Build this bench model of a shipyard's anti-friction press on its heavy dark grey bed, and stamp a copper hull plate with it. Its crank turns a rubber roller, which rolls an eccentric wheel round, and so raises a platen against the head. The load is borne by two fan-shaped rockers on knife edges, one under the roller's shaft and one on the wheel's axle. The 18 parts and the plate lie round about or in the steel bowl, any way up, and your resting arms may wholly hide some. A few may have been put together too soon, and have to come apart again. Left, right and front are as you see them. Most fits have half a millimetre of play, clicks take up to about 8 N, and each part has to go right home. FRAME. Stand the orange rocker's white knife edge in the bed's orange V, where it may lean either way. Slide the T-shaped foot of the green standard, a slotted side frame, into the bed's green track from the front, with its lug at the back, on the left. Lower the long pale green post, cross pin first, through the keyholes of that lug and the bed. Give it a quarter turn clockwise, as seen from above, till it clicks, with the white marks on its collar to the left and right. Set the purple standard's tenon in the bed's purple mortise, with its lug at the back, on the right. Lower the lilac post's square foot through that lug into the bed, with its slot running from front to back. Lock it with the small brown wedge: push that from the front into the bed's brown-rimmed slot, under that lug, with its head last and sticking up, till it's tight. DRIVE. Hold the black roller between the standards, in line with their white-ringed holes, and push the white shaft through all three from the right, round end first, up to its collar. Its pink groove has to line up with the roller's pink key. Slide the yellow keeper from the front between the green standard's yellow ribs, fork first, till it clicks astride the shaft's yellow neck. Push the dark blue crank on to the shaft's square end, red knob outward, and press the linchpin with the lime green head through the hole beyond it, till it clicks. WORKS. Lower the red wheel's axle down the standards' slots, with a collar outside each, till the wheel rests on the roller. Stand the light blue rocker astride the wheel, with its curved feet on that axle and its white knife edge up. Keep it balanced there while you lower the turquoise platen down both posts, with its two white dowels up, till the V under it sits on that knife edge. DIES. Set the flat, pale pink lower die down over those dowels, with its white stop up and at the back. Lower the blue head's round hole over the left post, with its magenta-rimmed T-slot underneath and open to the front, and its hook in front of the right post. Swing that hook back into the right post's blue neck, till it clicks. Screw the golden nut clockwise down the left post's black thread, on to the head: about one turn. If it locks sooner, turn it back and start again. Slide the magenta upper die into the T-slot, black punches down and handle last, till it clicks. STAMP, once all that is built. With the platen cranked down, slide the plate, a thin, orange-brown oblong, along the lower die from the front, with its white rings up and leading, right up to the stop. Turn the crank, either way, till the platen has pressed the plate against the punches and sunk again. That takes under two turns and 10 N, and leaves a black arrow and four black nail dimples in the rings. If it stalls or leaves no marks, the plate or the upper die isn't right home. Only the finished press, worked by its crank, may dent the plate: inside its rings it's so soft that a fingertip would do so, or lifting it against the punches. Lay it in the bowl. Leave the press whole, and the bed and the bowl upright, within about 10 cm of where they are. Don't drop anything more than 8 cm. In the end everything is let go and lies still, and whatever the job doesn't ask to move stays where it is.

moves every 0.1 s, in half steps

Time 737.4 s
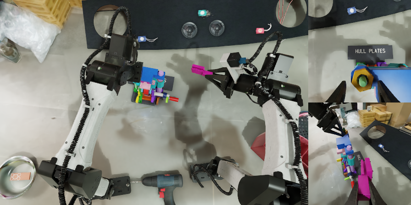C572 R545635319419536546549501587016 L480647331508583555599499487049

L463454522548378504500
L466456518554382507500
L470466514553396512500
L474474515550408516500
L476480513542426517500
